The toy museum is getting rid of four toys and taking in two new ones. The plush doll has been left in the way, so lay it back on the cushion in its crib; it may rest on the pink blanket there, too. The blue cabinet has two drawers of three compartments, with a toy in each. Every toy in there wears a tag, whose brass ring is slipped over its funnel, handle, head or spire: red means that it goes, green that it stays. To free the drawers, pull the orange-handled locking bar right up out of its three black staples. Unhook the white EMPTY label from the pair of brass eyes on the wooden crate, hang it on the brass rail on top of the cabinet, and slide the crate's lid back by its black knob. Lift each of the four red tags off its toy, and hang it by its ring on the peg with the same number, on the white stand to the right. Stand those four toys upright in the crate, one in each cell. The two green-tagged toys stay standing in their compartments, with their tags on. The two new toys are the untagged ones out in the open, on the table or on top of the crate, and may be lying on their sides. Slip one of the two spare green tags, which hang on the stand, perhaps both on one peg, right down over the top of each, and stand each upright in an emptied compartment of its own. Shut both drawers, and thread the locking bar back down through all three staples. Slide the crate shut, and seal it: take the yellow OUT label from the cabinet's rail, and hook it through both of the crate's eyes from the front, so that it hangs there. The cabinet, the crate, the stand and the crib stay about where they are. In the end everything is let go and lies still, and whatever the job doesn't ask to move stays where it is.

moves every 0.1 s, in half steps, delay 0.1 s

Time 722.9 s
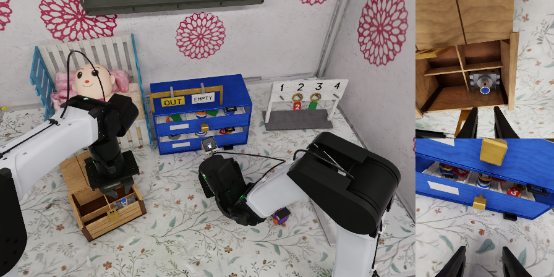C549 R502676383484544588594481527046 L448665351499600498590502544021

R460452542527518554500
R475454540521510540500
R485452540519506530500
R487456536516504523500
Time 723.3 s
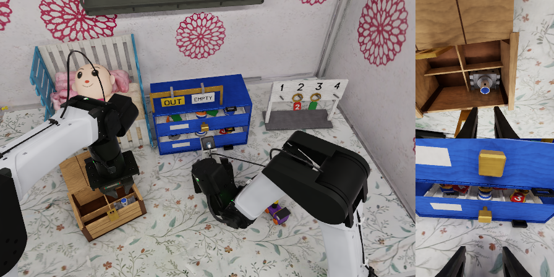C549 R498675387485535593598494519046 L448665351499600498590502544021

R490470531513502519500
R492478523510502514500
R491484519510500512500
R491486519510500512500
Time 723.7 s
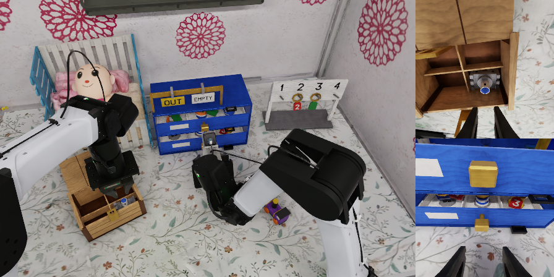C549 R498676390486534593598495517046 L448665351499600498590502544021

R491480519510500512500
R489474516510500514500
R487468516512500514500
R487468514512500514500
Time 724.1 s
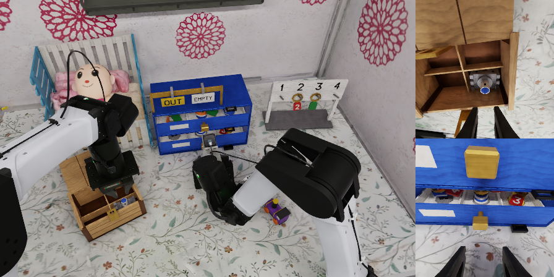C549 R499677390487534593599494516046 L448665351499600498590502544021

R488470512510500514500
R490470512510500514500
R490472512510500514500
R492478509508500512500
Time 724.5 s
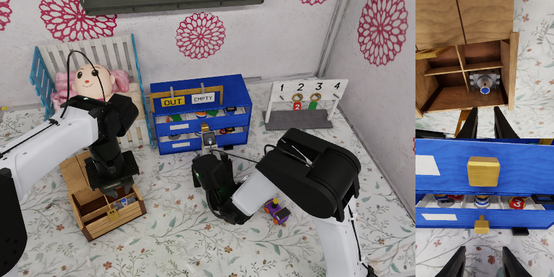C549 R498676391486532594599496516046 L448665351499600498590502544021

R493486505505498507500
R496494501
hold
hold
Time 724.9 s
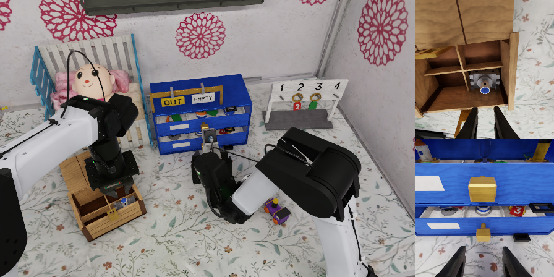C549 R497673392485529595599499516046 L448665351499600498590502544021

hold
hold
hold
hold
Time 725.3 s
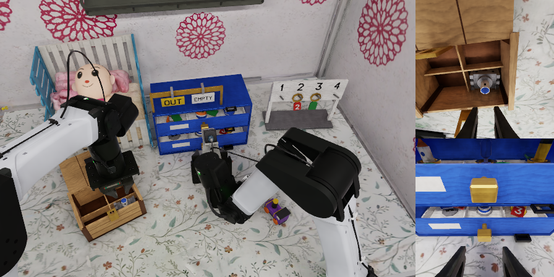C549 R497673392484529594599500517046 L448665351499600498590502544021

hold
R502502500501500496500
R498506512
R496510524
R495510530500498500500
R493506527
R492502521
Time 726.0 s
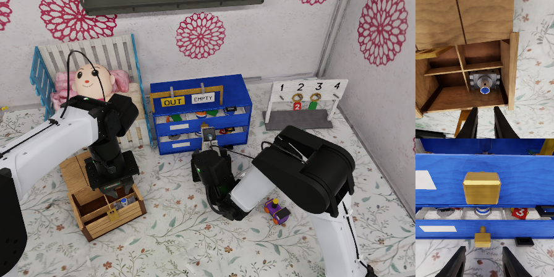C549 R497676396485530594599498516046 L448665351499600498590502544021

R489498518
R490496512
R492496513
R491498515501500504500
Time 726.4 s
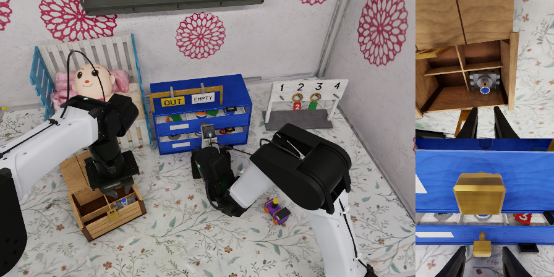C549 R497676398484530594599498517046 L448665351499600498590502544021

R493500517
R494500513
R495498507
R495498503
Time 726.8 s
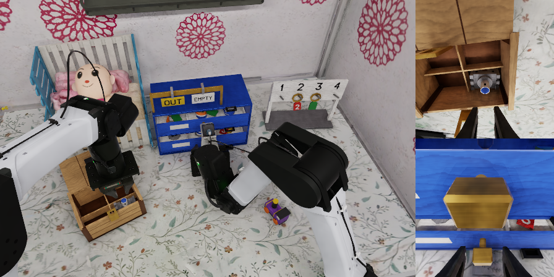C549 R496677400484530594599499517046 L448665351499600498590502544021

R495496503
R495496503
R495496503
R498496502
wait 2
